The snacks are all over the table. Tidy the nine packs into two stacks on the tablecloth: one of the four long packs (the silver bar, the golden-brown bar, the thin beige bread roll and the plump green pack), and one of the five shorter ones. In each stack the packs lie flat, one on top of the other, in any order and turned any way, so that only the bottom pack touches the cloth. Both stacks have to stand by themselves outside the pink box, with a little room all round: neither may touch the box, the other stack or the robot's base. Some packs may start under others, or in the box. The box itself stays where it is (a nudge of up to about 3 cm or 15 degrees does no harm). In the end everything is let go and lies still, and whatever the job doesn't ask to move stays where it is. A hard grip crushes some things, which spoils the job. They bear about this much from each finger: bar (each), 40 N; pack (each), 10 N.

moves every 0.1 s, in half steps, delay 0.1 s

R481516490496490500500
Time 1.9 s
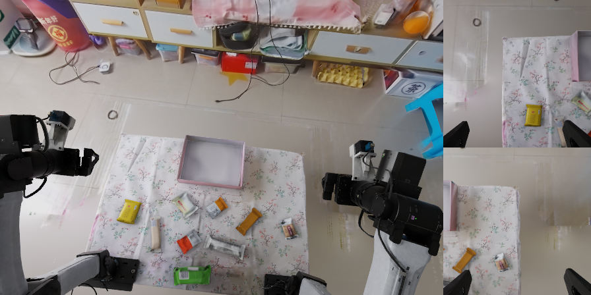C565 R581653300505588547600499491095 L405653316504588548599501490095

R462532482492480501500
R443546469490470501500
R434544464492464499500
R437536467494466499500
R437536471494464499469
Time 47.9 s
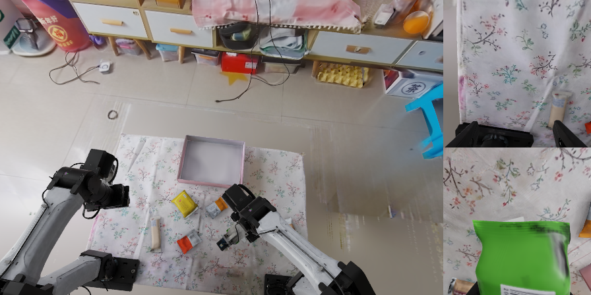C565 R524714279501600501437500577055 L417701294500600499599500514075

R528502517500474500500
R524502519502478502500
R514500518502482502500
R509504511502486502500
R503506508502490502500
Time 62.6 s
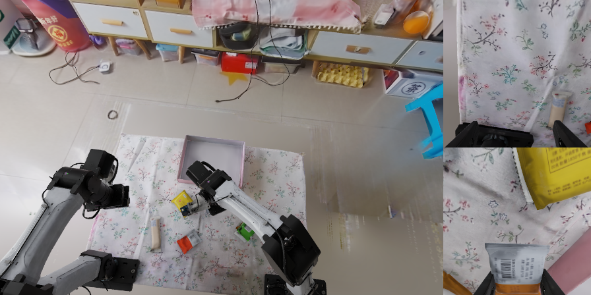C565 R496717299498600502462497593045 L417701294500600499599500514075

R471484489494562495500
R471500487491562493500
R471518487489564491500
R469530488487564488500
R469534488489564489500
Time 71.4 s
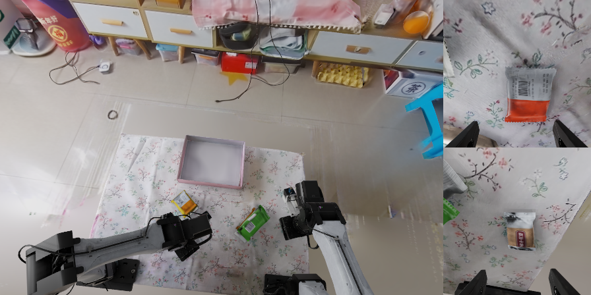C565 R563712276500600497597500523064 L470722267498600499562500422075

R509534509 L523514493500512500500
R507530509 L521510494500510498500
R505526509 L517506496500508498500
R503524506 L514504498
R503522506 L512504497
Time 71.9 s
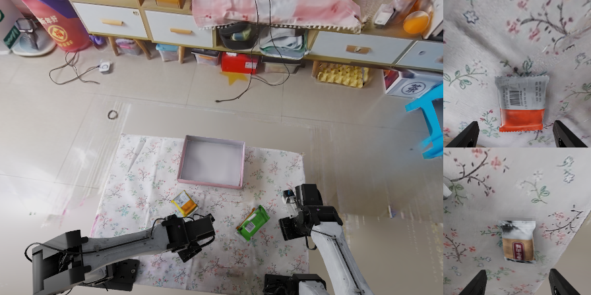C565 R564718277500600499597500522064 L472724267499600499559500419075

R504522504 L509504495
R502522502 L509504495
R502518502 L509504495
R502512502 L506502497
R502506502 L506500499
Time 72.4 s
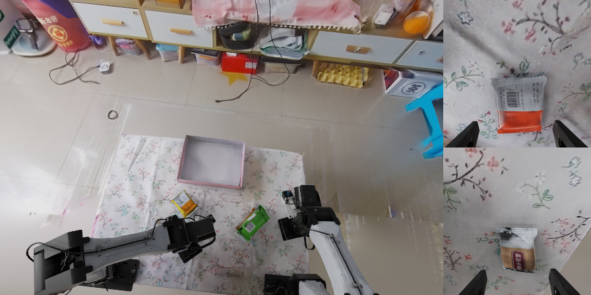C565 R564721277500600499597500522064 L473724266499600499558500419075

R502506500 L504498500
R502506498
R502504498
hold
hold
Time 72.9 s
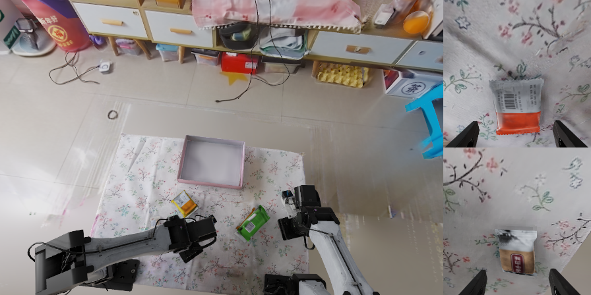C565 R564722277500600500597500523064 L474724266499600499557500418075

hold
hold
L500506500
L502512500
L502516500
L500520498
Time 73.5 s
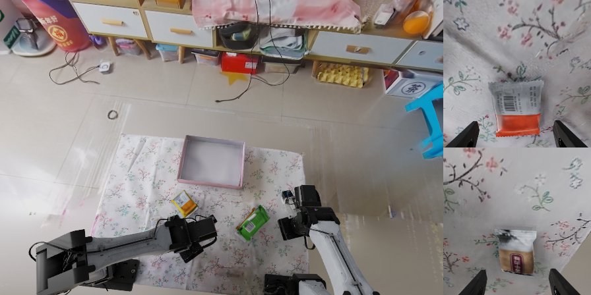C565 R564722277500600500597500524064 L474724266499600499557500418075

L496520498
L494522497
L488522497
L488524497
L486518496
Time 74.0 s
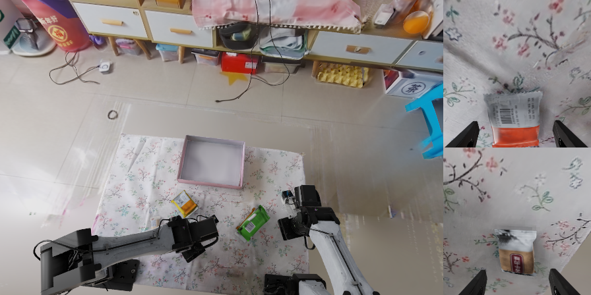C565 R564722277500600500597500524064 L476727267500600500557500418075

L486514496
L486512496
L487510494
L485510494
L486508496
